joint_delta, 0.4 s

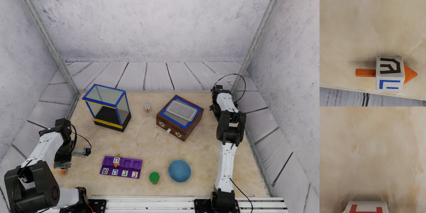R joints -8 142 124 -64 18 67, 499 -427 23, 9 -33 -94, -97 -24 -1, 92. L joints 18 77 51 -59 -20 96, 198 426 86, -3 36 -93, -98 -20 -4, 91. Camera -141 -46 879, 65 0 -76, 0 -100 0

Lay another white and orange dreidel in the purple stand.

R499507503503504493500 L504490489482491511501
